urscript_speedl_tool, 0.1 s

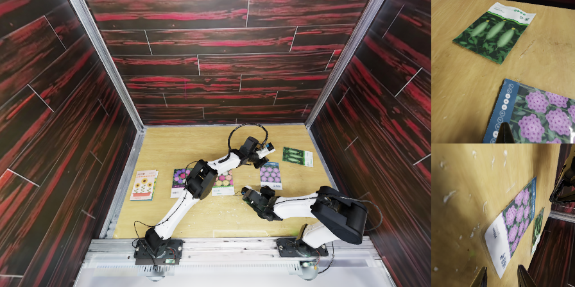R 243 853 379, 30 55 78, 19 -83 52, 30. L 274 840 549, 82 54 17, 22 -3 -97, 0. Camera 892, -1 78 63, 100 2 0

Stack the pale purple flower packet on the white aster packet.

speedl(in_tool([0.000, 0.000, 0.000, 0.00, 0.00, 0.00]), a=5) # right
rq_move(168) # right
speedl(in_tool([0.003, 0.002, 0.002, 0.00, 0.00, 0.00]), a=5) # left
rq_move(255) # left
